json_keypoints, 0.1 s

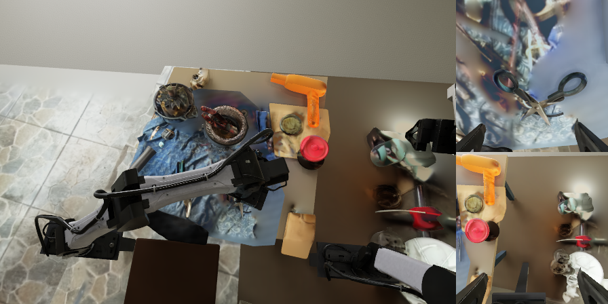R 274 -451 303, 44 -1 -90, -1 -100 0, 92. L 168 -46 59, 2 1 -100, -32 -95 -2, 92. Camera -4 -24 858, 35 3 -94, 8 -100 0
{"right": {"points": [220.8, -450.6, 410.7, 274.7, -395.4, 303.2, 273.3, -507.1, 303.2]}, "left": {"points": [165.4, -47.8, 178.7, 149.9, -99.2, 57.7, 185.7, 6.7, 59.8]}}

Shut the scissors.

{"right": {"points": [220.7, -450.6, 410.8, 274.7, -395.3, 303.3, 273.4, -507.1, 303.2]}, "left": {"points": [163.6, -55.2, 171.5, 145.2, -107.2, 51.1, 181.6, -1.5, 51.8]}}
